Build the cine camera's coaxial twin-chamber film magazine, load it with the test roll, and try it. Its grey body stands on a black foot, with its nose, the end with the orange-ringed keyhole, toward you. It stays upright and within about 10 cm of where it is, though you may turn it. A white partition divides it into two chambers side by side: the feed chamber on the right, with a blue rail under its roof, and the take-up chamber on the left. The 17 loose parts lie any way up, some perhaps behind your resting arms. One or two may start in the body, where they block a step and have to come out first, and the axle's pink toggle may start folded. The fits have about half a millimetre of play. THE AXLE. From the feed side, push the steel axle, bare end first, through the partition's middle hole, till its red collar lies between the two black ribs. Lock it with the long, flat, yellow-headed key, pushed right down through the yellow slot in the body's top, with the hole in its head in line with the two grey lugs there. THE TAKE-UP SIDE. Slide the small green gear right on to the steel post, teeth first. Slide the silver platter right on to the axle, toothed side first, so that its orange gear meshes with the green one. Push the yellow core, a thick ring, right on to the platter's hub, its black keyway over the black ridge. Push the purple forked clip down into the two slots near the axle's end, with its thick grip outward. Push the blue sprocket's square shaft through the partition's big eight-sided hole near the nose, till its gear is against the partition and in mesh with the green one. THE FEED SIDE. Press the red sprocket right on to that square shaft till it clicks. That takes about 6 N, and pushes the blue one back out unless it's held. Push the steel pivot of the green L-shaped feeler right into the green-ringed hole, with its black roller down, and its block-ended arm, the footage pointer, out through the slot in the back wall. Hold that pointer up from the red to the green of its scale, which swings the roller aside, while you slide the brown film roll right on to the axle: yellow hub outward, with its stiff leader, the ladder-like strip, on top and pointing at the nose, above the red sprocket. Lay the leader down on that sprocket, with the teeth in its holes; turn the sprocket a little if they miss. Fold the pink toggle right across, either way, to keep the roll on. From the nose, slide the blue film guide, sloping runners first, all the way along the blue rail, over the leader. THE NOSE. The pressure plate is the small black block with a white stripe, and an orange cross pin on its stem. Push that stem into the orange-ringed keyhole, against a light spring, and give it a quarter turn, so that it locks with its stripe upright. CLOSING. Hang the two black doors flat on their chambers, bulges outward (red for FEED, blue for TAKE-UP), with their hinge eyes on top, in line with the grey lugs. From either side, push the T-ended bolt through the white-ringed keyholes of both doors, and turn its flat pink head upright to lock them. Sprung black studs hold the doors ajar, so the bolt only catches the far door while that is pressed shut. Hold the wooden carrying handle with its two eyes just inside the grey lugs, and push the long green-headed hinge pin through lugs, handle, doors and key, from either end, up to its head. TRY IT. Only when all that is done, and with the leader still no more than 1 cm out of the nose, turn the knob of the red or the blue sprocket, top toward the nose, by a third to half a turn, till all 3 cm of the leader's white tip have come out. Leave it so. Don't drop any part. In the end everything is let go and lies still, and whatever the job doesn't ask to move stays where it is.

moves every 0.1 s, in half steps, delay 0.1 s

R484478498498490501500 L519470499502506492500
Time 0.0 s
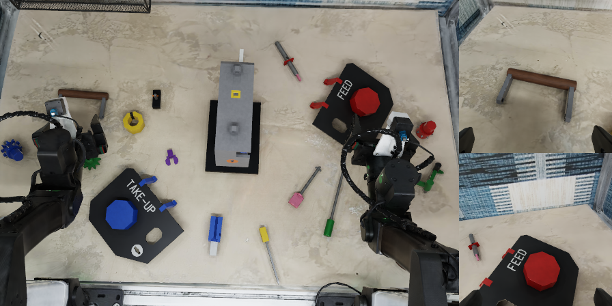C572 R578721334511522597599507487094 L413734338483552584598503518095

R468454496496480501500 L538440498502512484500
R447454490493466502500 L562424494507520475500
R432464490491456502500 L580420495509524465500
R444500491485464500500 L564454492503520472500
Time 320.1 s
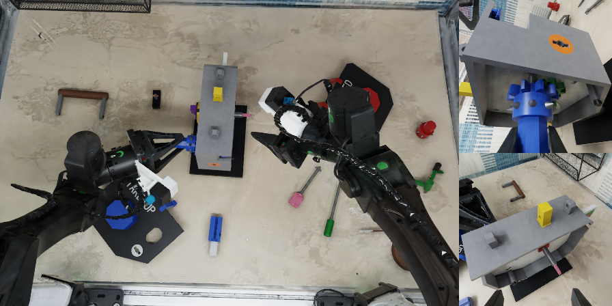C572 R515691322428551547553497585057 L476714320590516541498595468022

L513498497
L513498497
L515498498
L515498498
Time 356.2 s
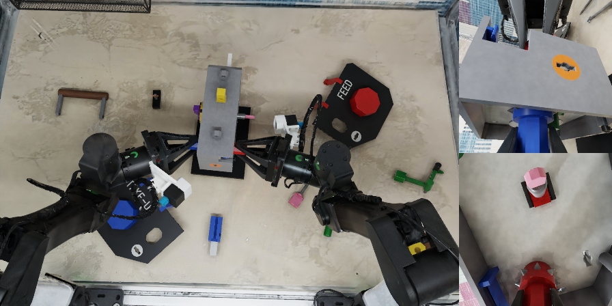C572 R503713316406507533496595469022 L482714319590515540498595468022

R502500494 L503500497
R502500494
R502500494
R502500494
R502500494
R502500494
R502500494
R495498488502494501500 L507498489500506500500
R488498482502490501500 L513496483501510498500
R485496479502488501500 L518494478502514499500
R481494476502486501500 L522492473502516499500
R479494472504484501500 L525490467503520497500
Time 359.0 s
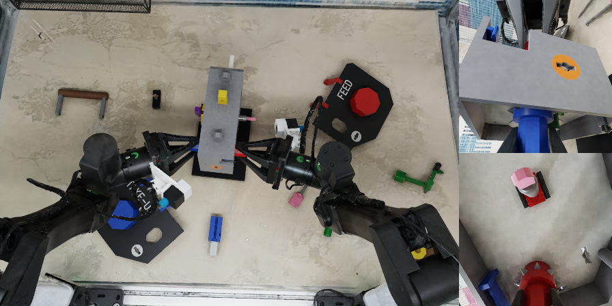C572 R504713315406509533496593462022 L483714318591515538498595468022

R460486462520474503500 L543482447503532495500
R461488461531474502500 L543482447503532495500
R461490461541474503500 L543482447503532495500
R462488463526474503500 L543482447503532495500
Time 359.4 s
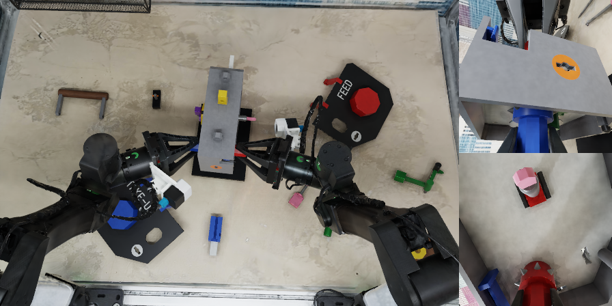C572 R504713315406508533497594467022 L483714318591515538498595468022

R464486465507474504500 L543482447503532495500
R472490474499480502500 L534486459503524495500
R477492479499484502500 L525488469503520497500
R481492485499486502500 L521490477503514497500
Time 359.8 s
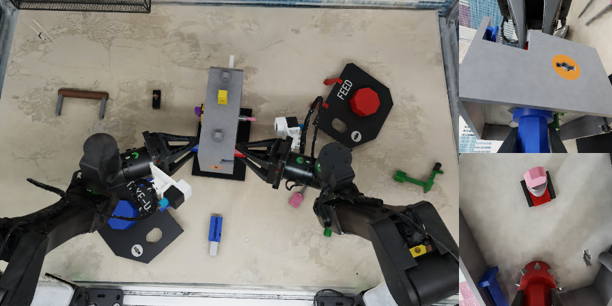C572 R504713315406507533497595469022 L483714318591515538498595468022

R485494488499488502500 L515492481501512498500
R484494490499490502500 L515492483501512498500
R488496493502492501500 L512494487501508498500
R489496495500492500500 L508496492501506498500
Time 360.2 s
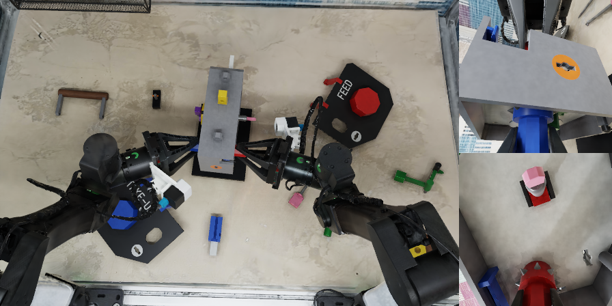C572 R504713315406507533496595468022 L483714318591515538498595468022

R492498498500494500500 L503498497500504500500
R496498501500496500500 L500498500500500500500
R499500504500498500500 L497500503500498500500
R499500504 L497500505
R499500504 L497500503
hold
hold
R497500503
R497500503
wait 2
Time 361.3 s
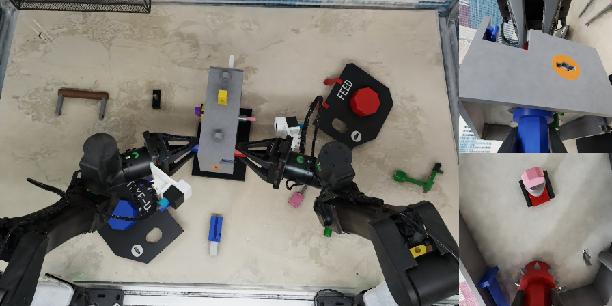C572 R504713315405508532497595468022 L483714318591515538498595468022

hold
hold
hold
hold
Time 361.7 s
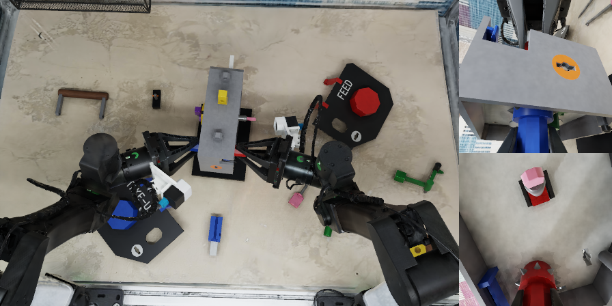C572 R504713315405508531497595468022 L483714318591515538498595468022

hold
hold
R491498495502498501500 L508498494500504500500
R485496488502494501500 L514496485501508498500
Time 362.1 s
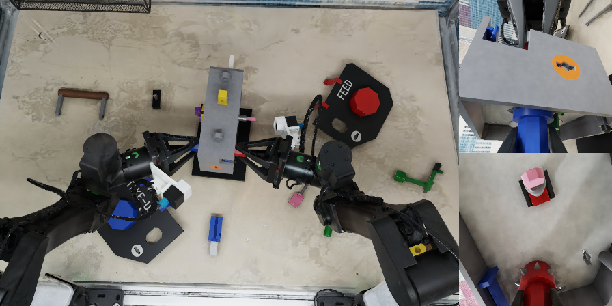C572 R504713315405507531497595468022 L483714318591515538498595468022

R482494483502492501500 L518494478501512498500
R479494480502488501500 L521492475501516496500
R474492474504486501500 L525490467503520497500
R470490471503484503500 L531488463503522497500
R466488466503482503500 L537484456503526495500
R463486461503478503500 L540482451503530495500
R459486458505476503500 L546480444504534493500
R457484453505474503500 L550478439504538493500
R456486455516474502500 L550478439504538493500
R456486455528476503500 L550478439504538493500
R456486455528476503500 L550478439504538493500
R458486456522476502500 L550478439504538493500
R460486456504478501500 L550478439504538493500
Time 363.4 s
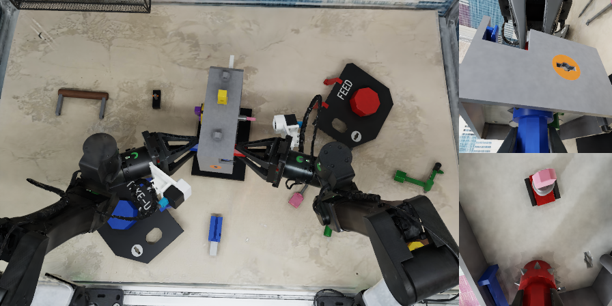C572 R503713315405505530497597474022 L483714318591515539498595468022

R463484459489478501500 L550478437504538493500
R463484459479478503500 L550478437504538493500
R463482459468478504500 L550478439504538493500
R463482459472478503500 L550478437504538493500
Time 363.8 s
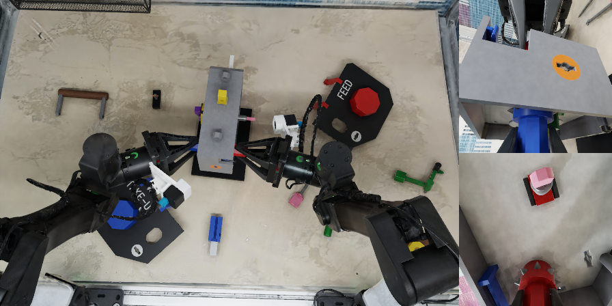C572 R503713315405506530496595468022 L483714318591515539498595468022

R463482459481478501500 L550478439504538493500
R460484456501478502500 L550478439504538493500
R459486454516478502500 L550478439504538493500
R459486454529478501500 L550478437504538493500
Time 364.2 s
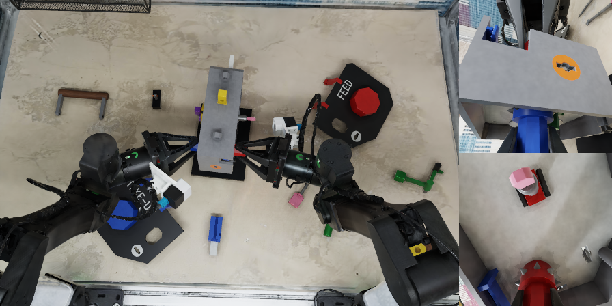C572 R503713315405508530496593463022 L483714318591515539498595468022

R459488454541478503500 L550478437504538493500
R462486457524478502500 L550478437504538493500
R464484457505478503500 L550478437504538493500
R471488468498484501500 L540482451503530495500
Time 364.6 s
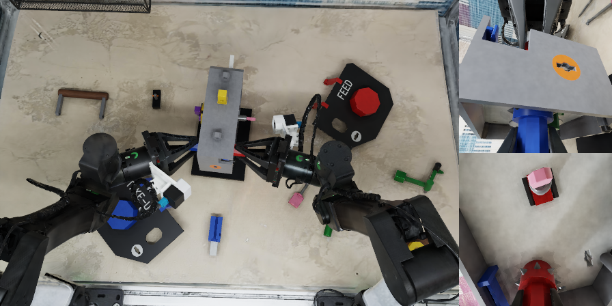C572 R503713315405506530497596471022 L482714318591515539498595468022

R478490475496490501500 L531486463503524495500
R482492481496492499500 L524488471503518497500
R486494484496496499500 L520490479503514497500
R486494484496496499500 L521490477503514497500
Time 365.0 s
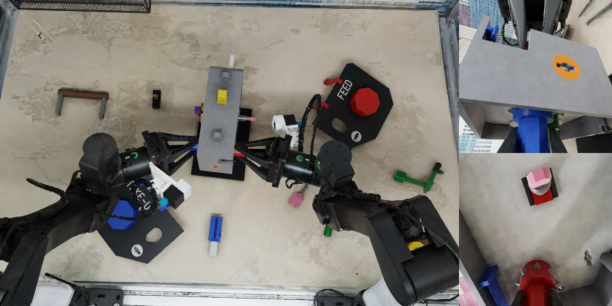C572 R503713315405506529497596471022 L482714318591515539498595468022

R489494487 L517492482502512499500
R492496492496500499500 L512494487501508498500
R495498495 L508496492501506498500
R499498498496504499500 L505498495500504500500
R502500501494506498500 L502498501500500500500
R503500503494506498500 L499500504
R504500501494506498500
R504500501494506498500
R504500501494506498500
R504500501494506498500
R504500501494506498500
R503500503496506499500
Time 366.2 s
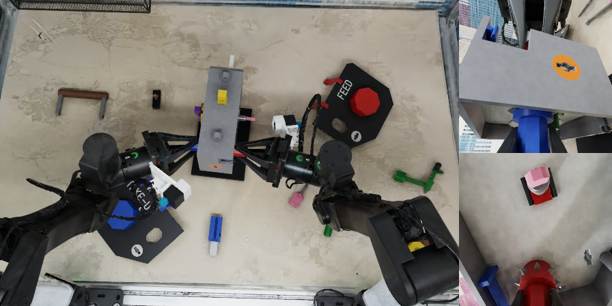C572 R503713315405506530497595469022 L482714318591515539498595468022

R503500503498506499500
hold
hold
hold
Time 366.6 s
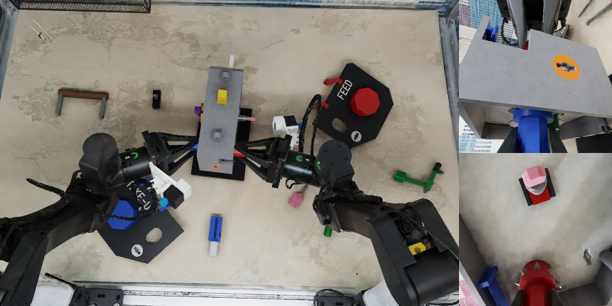C572 R503713315405507531497595468022 L482714318591515539498595468022

hold
hold
hold
hold
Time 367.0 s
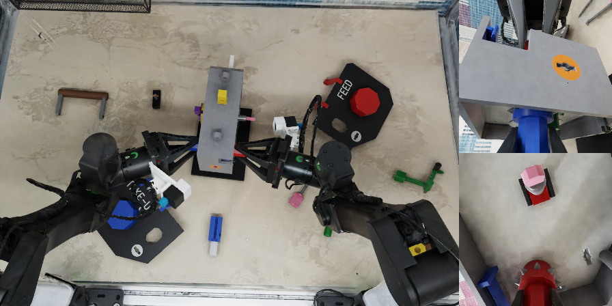C572 R503713315405507531497595468022 L482714318591515539498595468022

R499502498500498500490 L497502503500496500490
R493502494 L494502509499492502490
R493502494 L494502509499492502490
R493502494 L494502509499494502490
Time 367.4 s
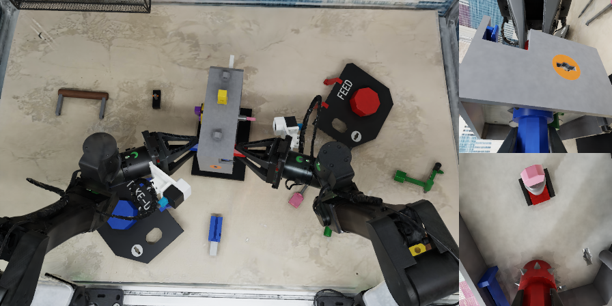C572 R503713315405507531496595468022 L483714318591515538498595468022

R493502494 L494502507499494502490
R495502495 L494502507499494502490
R493502494 L494502509499494502490
R493502494 L494502509499494502490
R495502495 L494502507499494502490
R495502495 L495502505
R495502495 L495502505
R495502497 L495502505
R495502497 L495502505
R495500497 L497502505
R495500495 L497502505
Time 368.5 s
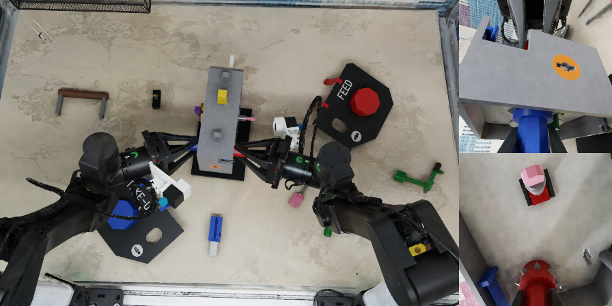C572 R503713315406507532496595468022 L482714318591516539497595468022

R497502495 L497502505
R497500495 L497502505
R497500495 L497502505
R497500495 L497502505
R497500495500496500540 L497502505500496500538
R497502495500496500540 L497502503500496500538
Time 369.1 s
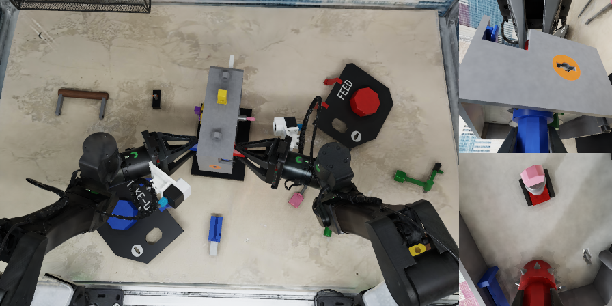C572 R502713313405507529497595468035 L482713320590515541498595470034

R505502505500500500532 L500512494496502501524
R516506519499508498508 L502534478487508503500
R514508518497506497500 L502534478487508503500
R512508518497508497500 L501534480487508503500
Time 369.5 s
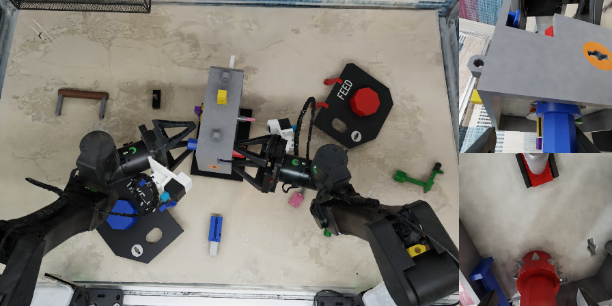C572 R501713312404506526498595469066 L482710322589512544500597474059

R510506515499506498500 L501534480487508503500
R508500517500508500500 L503534482487506503500
R506498516502508501500 L503532482486506505500
R505496514502506501500 L504528486489506503500
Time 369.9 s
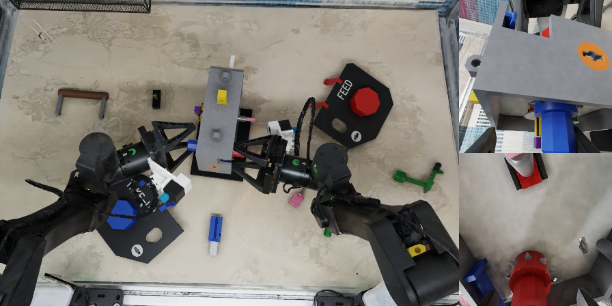C572 R502714312404508526498594467067 L481711321589513544500596473059

R516496510502506501500 L494520484491506504500
R527496509502506501500 L486514484491504502500
R523496506502506501500 L485510486493502502500
R522496496 L485496488
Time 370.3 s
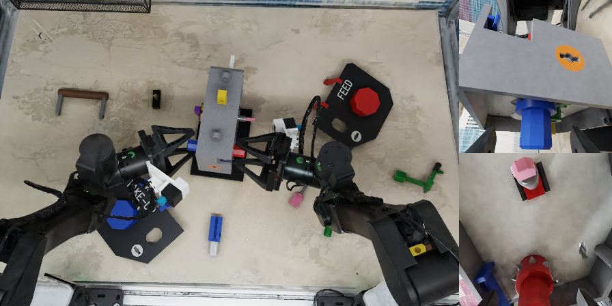C572 R505713315405508530497594467067 L480715319589516542498595467059

R518496486 L485488488
R519498482 L480486489
R519500482 L482488489
R518502480 L485490488
